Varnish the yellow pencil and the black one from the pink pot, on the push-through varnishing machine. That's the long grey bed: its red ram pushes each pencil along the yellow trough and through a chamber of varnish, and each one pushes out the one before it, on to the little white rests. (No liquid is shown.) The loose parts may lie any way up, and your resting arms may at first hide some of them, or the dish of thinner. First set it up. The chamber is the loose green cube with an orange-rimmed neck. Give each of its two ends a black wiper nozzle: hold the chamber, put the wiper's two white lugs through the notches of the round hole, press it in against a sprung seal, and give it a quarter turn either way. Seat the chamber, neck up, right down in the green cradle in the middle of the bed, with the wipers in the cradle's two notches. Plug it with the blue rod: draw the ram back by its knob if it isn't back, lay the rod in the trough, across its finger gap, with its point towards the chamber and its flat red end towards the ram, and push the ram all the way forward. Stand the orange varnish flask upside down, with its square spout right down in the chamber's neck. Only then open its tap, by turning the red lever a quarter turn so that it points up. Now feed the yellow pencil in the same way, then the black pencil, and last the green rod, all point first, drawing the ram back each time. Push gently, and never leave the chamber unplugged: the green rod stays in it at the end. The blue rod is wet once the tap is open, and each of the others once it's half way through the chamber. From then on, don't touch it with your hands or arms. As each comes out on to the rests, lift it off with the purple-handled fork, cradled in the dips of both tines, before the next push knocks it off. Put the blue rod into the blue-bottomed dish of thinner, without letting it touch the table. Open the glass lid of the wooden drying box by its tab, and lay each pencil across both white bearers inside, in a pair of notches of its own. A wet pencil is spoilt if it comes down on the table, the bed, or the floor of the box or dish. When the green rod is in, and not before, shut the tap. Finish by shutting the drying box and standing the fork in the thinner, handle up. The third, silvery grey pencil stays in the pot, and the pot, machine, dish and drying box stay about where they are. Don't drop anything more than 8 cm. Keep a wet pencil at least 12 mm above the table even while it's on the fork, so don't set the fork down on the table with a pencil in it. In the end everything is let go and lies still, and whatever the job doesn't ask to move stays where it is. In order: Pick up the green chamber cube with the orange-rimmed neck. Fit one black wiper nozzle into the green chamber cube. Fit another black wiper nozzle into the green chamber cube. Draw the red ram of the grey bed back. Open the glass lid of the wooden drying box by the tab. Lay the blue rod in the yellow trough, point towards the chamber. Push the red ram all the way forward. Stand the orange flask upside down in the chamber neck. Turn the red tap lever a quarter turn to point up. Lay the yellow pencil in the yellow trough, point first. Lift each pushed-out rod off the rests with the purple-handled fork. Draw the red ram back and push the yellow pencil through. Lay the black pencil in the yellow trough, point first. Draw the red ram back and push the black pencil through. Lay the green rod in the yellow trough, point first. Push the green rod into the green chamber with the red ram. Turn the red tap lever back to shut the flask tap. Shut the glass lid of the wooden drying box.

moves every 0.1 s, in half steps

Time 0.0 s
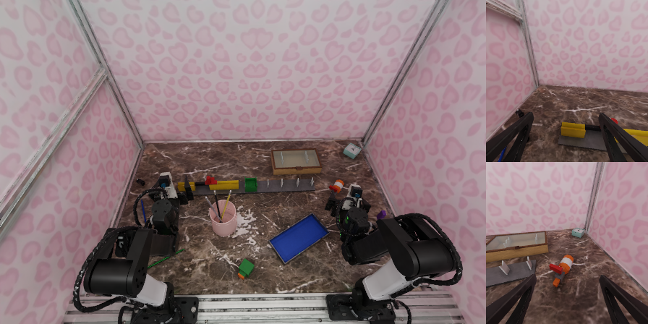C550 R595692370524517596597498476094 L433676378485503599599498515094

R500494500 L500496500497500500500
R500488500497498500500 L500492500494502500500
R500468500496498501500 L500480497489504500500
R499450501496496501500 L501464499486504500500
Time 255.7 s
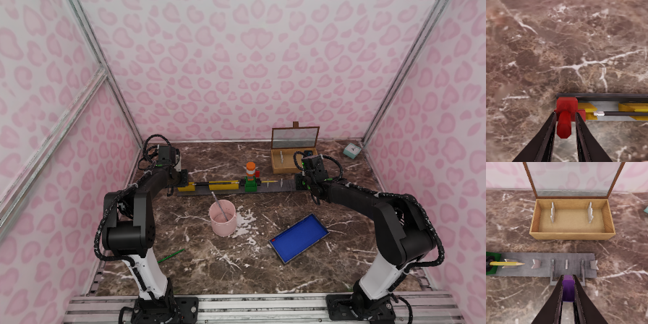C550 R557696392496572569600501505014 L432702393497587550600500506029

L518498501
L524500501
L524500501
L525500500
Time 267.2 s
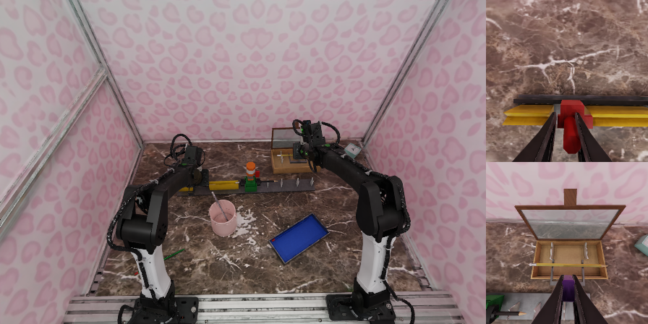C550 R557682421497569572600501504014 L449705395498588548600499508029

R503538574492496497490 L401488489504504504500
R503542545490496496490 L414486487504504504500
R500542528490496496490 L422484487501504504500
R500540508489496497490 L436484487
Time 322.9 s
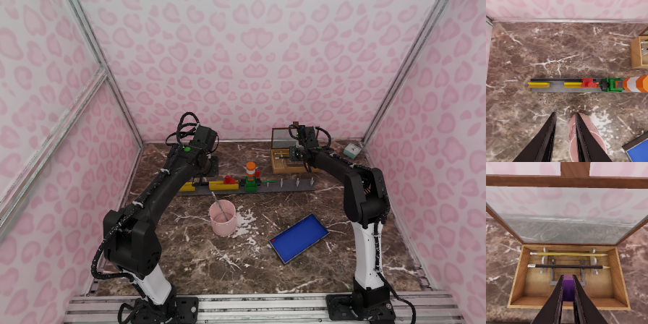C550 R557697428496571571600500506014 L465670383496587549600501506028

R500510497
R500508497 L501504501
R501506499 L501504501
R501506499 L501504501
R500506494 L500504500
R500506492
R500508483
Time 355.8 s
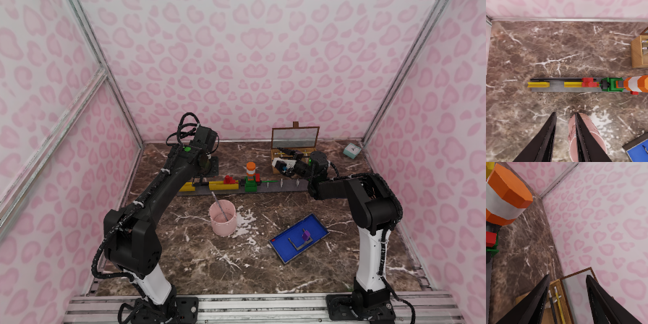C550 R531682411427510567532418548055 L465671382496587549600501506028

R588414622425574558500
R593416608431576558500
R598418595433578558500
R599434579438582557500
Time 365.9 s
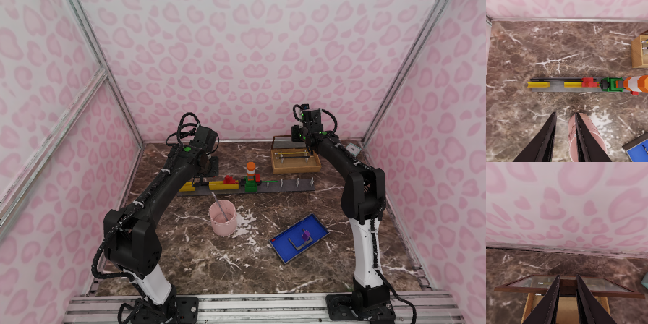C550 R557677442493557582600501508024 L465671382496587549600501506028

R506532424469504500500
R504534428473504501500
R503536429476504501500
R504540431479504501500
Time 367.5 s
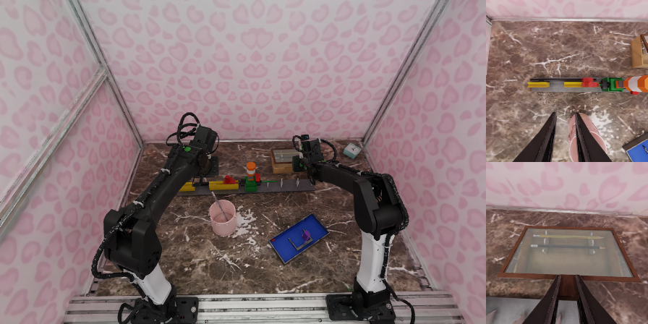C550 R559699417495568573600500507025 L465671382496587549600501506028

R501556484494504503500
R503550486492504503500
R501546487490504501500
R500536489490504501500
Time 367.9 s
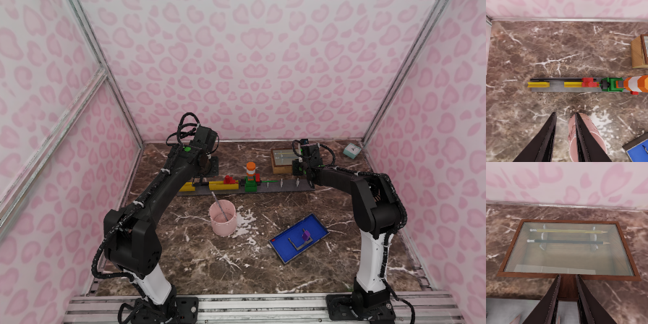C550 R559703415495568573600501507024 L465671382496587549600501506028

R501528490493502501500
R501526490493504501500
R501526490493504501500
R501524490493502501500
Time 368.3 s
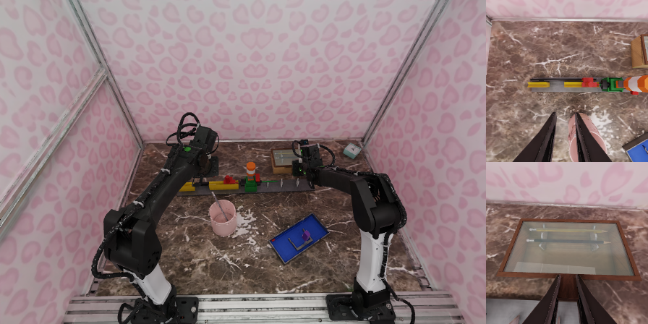C550 R559704415495568573600501507024 L465671382496587549600501506028

R501524490493502501500
R503522492493504501500
R500522492492502500500
R500522492492502500500
R501522490493504501500
R503522492493504501500
R503522492493504501500
R503522492493502501500
R501520493493502501500
R500520492493502501500
R500520492492502500500
R500520492492502500500
R500520492493502501500
R501520493493504501500
R503520492493504501500
R503520492493504501500
R501520493493502501500
R501520493493502501500
R500520492493504501500
R500520492493502501500
R500520492493502501500
R503520492493504501500
R501518493493502501500
R501516493493502501500
R500512494496502501500
R500506497497500500500
R500506497
R500504497
R499504499
R499504499
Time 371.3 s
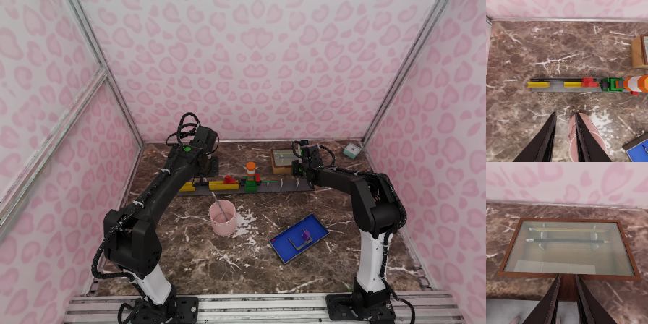C550 R559704415495568573600501507024 L465671382496587549600501506028

R499504499499500501532
R500504497499500501532
R500504497499500501518
R499504499
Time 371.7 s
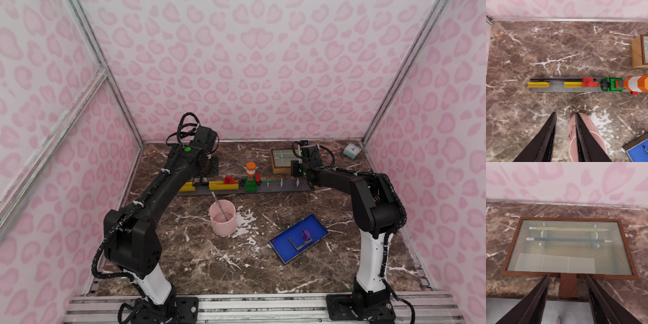C550 R559704415494568573600501507055 L465671382496587549600501506028

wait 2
R500496494
R499492490
R500478477
R501460467
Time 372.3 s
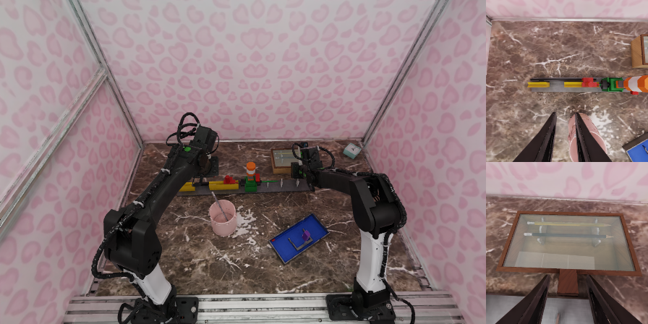C550 R559707413495570571600500507055 L465671382496587549600501506028

R501432453
R499408445507502501500
R496392434507502501500
R497394424
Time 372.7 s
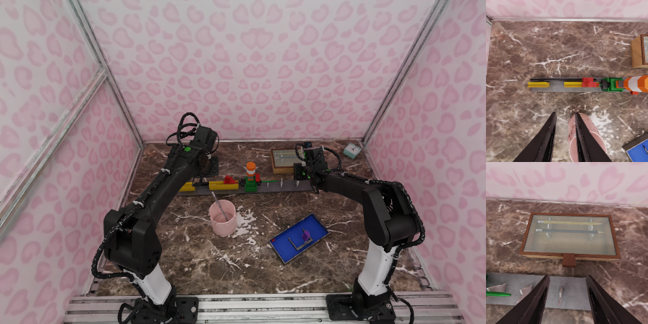C550 R559696404493568573600501508055 L465671382496587549600501506028

R503398412
R507402405
R510414408
R510426414496506499500
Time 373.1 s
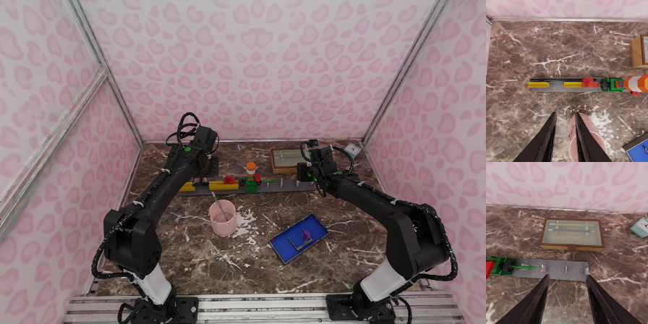C550 R558680392492566574600502509055 L465671382496587549600501506028

R513452434496506499500
R511472449494506497500
R510488467494506497500
R509492477496504499500
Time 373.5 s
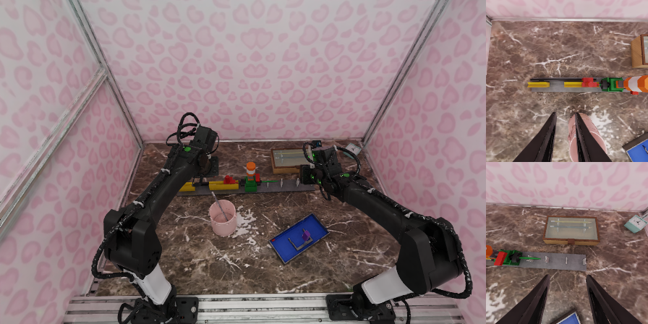C550 R559676386493568573600501509055 L465671382496587549600501506028

R507490484
R506486489
R506484489
R506484489
R504482490
R504482490
R504482490
R504480490
R506480492
R506480492
R504480490
R504480490
R506480492
R506480492
R506480492
R504480490
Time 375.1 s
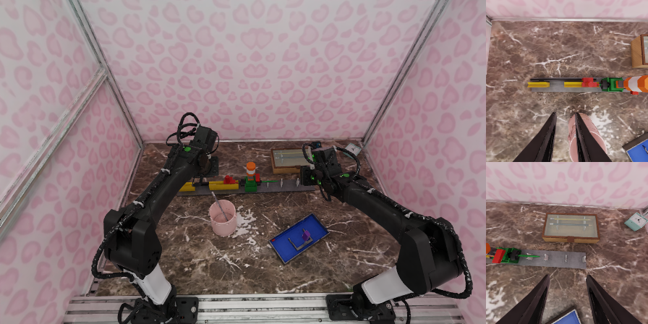C550 R559677386493569572600501509055 L465671382496587549600501506028

R504482490
R504484493
R503488494
R503492494
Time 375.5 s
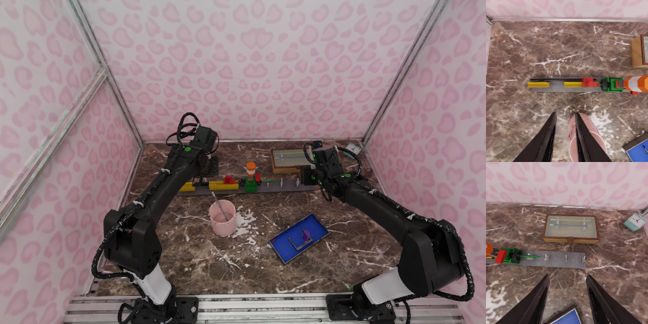C550 R559675385493569572600501508055 L465671382496587549600501506028

R503492494
R503492494
R503492494
R503490494
R503492494
R501492496
R501496499
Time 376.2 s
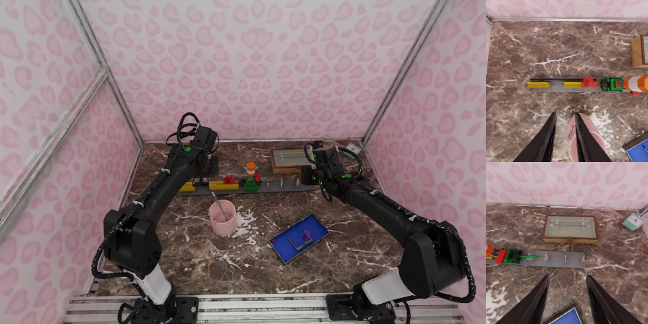C550 R559675385494568573600502507055 L465671382496587549600501506028

hold
hold
R501496499
hold
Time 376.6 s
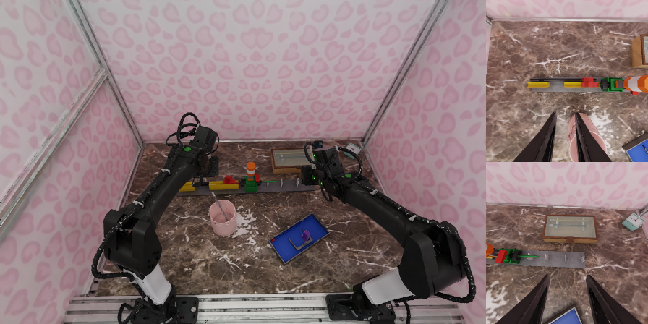C550 R559675385494568573600501507055 L465671382496587549600501506028

hold
R499496499
R500496500
hold
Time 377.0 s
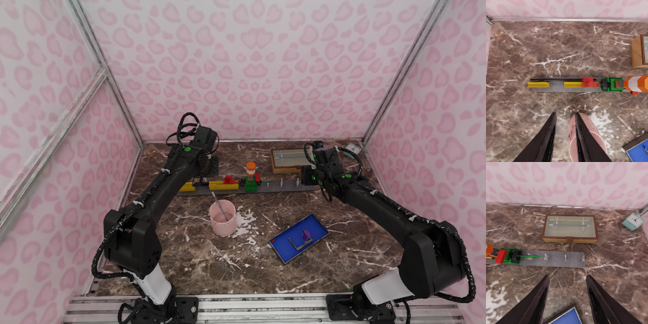C550 R560675385494568573600501507055 L465671382496587549600501506028

hold
hold
hold
R500496500
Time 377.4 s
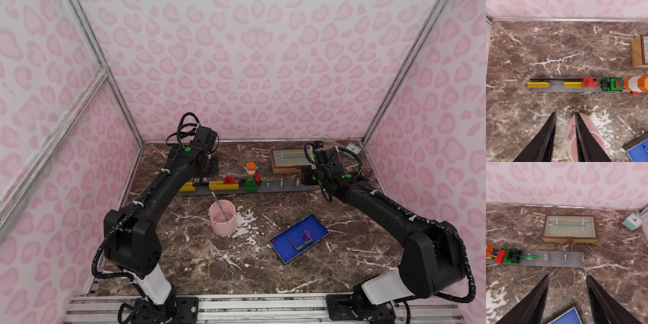C550 R560675385494568573600501507055 L465671382496587549600501506028

done
